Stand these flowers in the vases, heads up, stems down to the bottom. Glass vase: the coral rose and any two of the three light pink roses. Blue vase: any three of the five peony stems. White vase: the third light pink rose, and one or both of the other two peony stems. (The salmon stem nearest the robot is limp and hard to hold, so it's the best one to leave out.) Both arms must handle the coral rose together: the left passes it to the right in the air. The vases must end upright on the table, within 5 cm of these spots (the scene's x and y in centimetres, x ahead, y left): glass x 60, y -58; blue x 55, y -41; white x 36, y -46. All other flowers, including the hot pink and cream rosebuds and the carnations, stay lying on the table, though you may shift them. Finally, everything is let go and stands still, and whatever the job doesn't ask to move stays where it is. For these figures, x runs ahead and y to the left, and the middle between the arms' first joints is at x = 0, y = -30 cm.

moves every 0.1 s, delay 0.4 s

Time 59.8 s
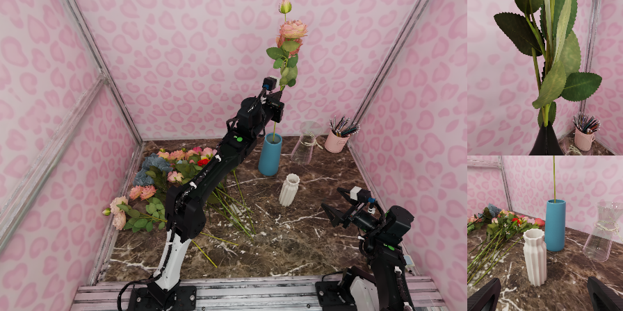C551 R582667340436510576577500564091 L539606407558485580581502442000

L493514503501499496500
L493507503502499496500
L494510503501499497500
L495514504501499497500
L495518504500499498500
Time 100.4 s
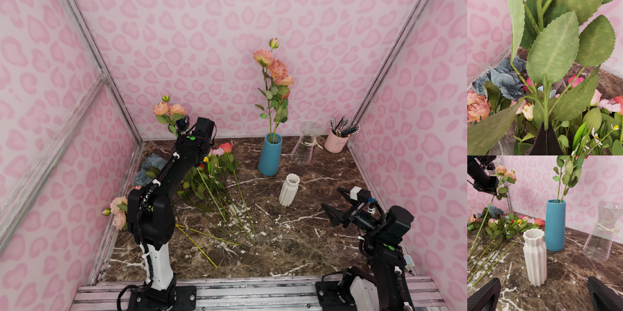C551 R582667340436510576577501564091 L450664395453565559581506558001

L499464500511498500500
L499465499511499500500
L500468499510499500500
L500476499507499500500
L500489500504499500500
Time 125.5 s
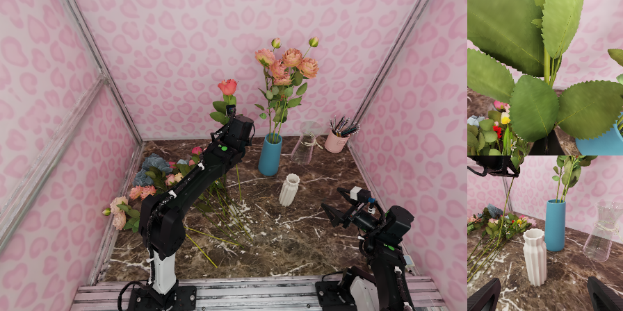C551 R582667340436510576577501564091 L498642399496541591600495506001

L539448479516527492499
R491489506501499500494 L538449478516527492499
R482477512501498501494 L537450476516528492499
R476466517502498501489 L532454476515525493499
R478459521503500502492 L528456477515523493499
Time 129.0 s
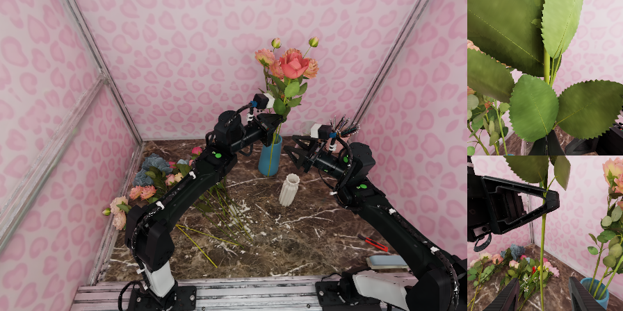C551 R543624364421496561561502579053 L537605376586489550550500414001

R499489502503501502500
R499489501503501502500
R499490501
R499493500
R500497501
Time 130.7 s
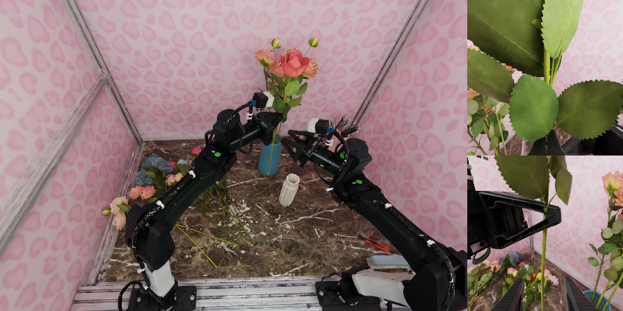C551 R539620367421492561562501579041 L538604375587487548549502413001

R492501507500501499493
R492503507
R492502507
R495501505
R495500504
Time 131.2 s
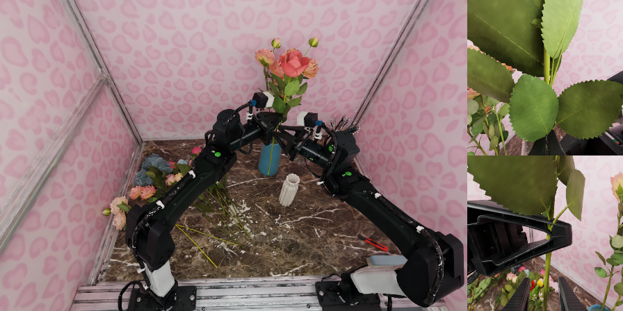C551 R532618371421492561561501579029 L538604375587487548549502413001

R495501504
R495501503
R497502502
R498502501
R498502501
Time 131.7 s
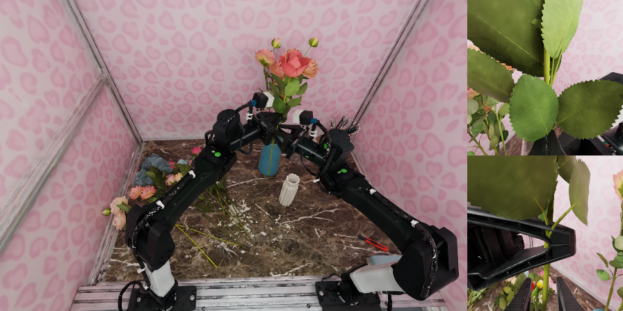C551 R530618373422492562562502579027 L538604375587488548549502413001

R498502500
R499502500
R499502500
R500502500
R500502500
hold
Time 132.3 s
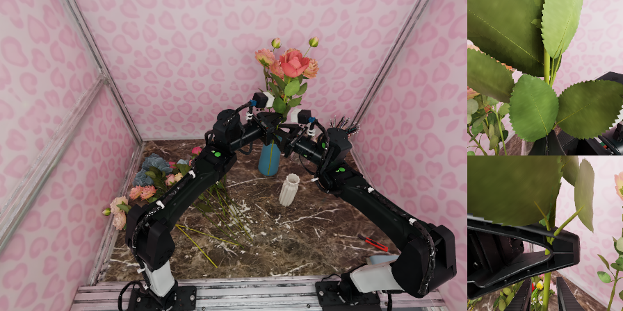C551 R529617374422492562562501579027 L538604375587488548549502413001

hold
hold
hold
hold
R500500500500500500473
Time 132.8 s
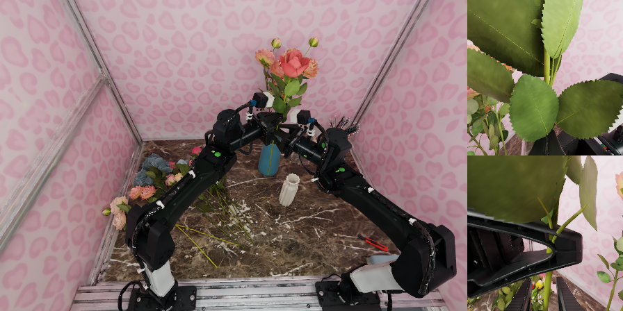C551 R529618374422493562562501578027 L538604375587488548549502413001

R500500500500500500473
R500500500500500500490
R498500499
R498500499
R498500499
R498500499 L500500500500499500529
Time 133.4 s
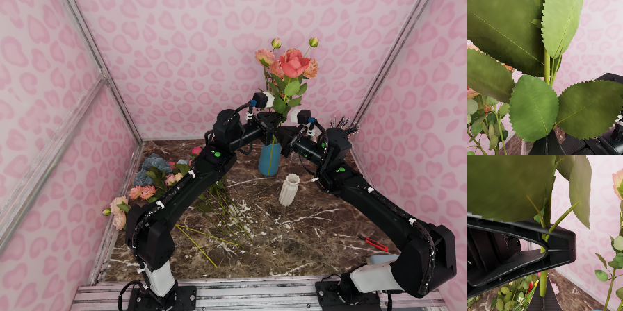C551 R530618375423493563563501577001 L538604375587488548549502413001

L500500500500500500529
L500500500500500500520
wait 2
R501499500
R501499500
R501499500 L487502493
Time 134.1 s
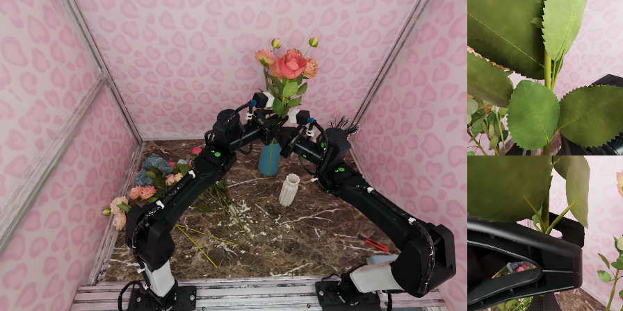C551 R529618374422493562562501579000 L537604375587488548549502413029

L474505486
L475504485
R509495507500503500500 L469496481501499499500
R516492513500506500500 L467494478501499499500
R522489519500509500500 L462502477498498501500
R529489526500512500500 L459505480497497503500
R534491531499515500500 L459510482495497504500
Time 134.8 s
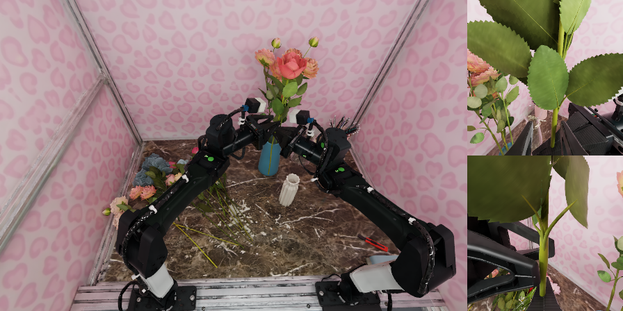C551 R529618374422493562562501579000 L531608374586491551551500414030

R536492533499516500500 L460516483493497506500
R537490534498517500500 L461522485492496507500
R537489533498517500500 L462524485492496507500
R538488533498517500500 L462525485492496508500
R538490533498518501500 L462526486491496508495
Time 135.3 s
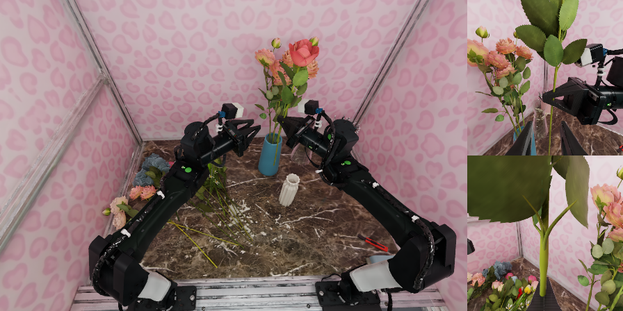C551 R536612381429491569570500572000 L515606367582492557557500418030

R539491533498518501500 L462526486491497507495
R538492533497518501500 L463527486491497507500
R540492534497518501500 L463528486491497507500
R540491534498518501500 L464528486491497507500
R540493533498518501500 L464528486491497507500
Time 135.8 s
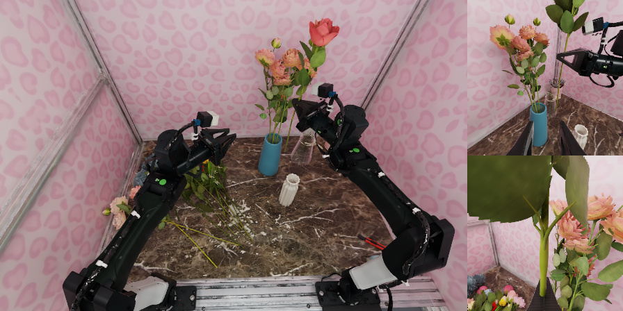C551 R548604393443489582582500557000 L497611363576502565565498424027

R541495533498518501500 L464528486491498506500
R541496533498519500500 L465529485491498506500
R542497533498519500500 L465529485491498506500
R541499533498518500500 L467529484491498505500
R541502532499517499500 L466528484491498505500
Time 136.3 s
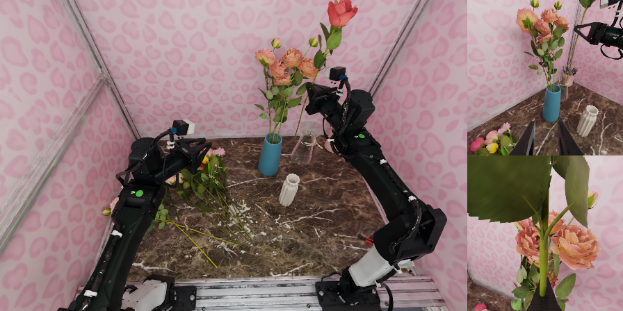C551 R560598406461488591592501539000 L479617359568512573573497432025

R540504532499517499500 L467529484491498504500
R534507526499514499500 L468528483492499504500
R528507521498512499500 L469528483493499504500
R524506516499510499500 L470527482493499503500
R519503511499507499500 L470527482494499503500
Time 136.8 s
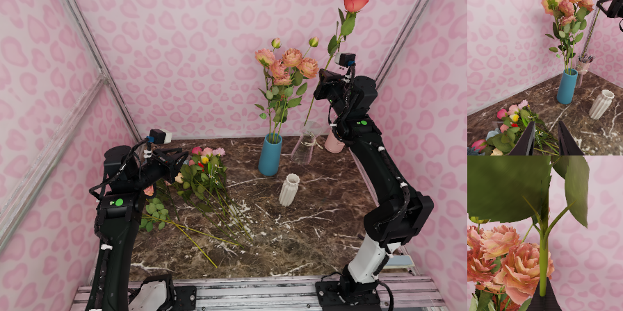C551 R573594418480486597598501520000 L461624356558522579581498441025

R515505507499505499500 L470526481494499502500
R511506504498504499500 L471526482494499502500
R509506504498503499500 L475524483495499501500
R508506504 L480522485496500500500
R508505503 L486518487497501499500
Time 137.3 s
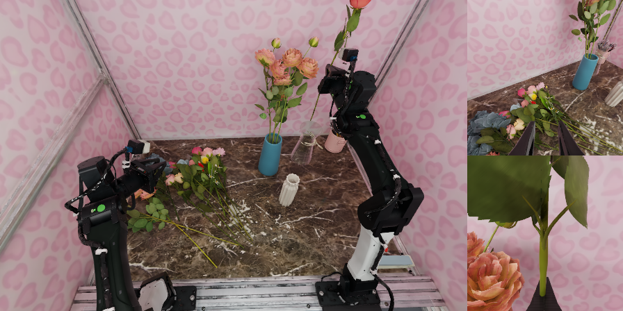C551 R579594425490486598599500510000 L444630352547530583587499450025

R507505503 L490517489497502498500
R505505503 L494516492497503497500
R502504502 L498513494498503497500
R500502501 L500510494498503496500
L501509494499503496500
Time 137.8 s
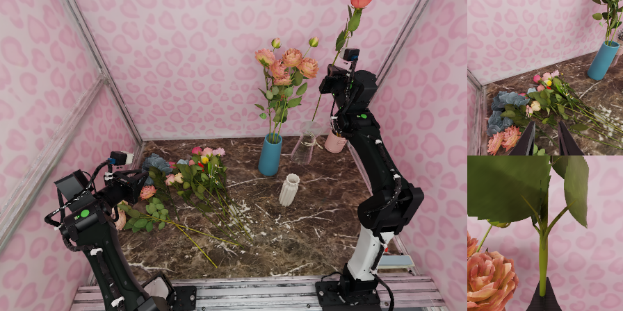C551 R581594425492487599600500508000 L430636346537536586591502459025

L499509495498503496500
L499509495499502496500
L499509495499502496500
L500507495499502496500
L503506496499503495500
